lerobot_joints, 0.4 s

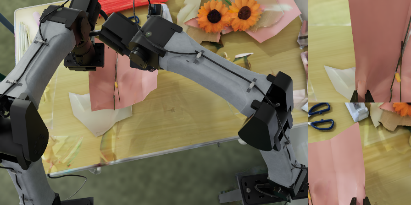R joints 49 122 122 -77 29 59, 360 -18 192, 50 -17 -85, -24 -97 6, 8. L joints -22 117 103 -72 -4 -15, 386 169 119, 10 4 -99, -11 -99 -5, 8. Camera -25 22 852, 36 -3 -93, -13 -99 -2
{"right_j1.pos": 49.3, "right_j2.pos": 122.3, "right_j3.pos": 122.5, "right_j4.pos": -77.1, "right_j5.pos": 29.4, "right_j6.pos": 58.5, "right_grip.pos": 9, "left_j1.pos": -21.7, "left_j2.pos": 116.8, "left_j3.pos": 103.4, "left_j4.pos": -72.0, "left_j5.pos": -4.3, "left_j6.pos": -15.3, "left_grip.pos": 9}

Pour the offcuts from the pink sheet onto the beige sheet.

{"right_j1.pos": 49.2, "right_j2.pos": 122.4, "right_j3.pos": 122.1, "right_j4.pos": -77.0, "right_j5.pos": 29.8, "right_j6.pos": 58.7, "right_grip.pos": 2, "left_j1.pos": -21.7, "left_j2.pos": 116.8, "left_j3.pos": 103.3, "left_j4.pos": -71.9, "left_j5.pos": -4.8, "left_j6.pos": -15.7, "left_grip.pos": 2}
